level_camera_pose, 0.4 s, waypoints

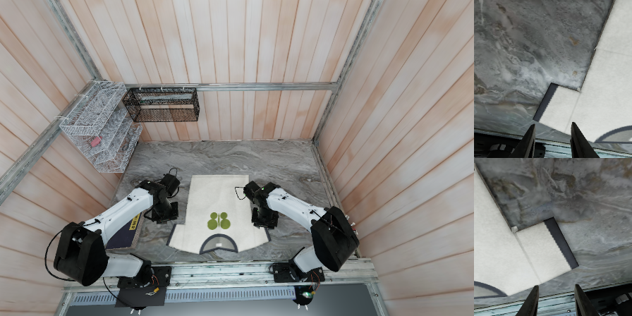R 112 829 296, 5 99 -10, 98 -7 -21, 36. L -293 815 321, -2 100 -3, 98 3 22, 37. Camera 900, 0 77 63, 100 1 0
R528707324505599490598493479036 L427704330498600497598503522037

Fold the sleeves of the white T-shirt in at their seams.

R527704329505600498597495477037 L425704329495600498597505523037
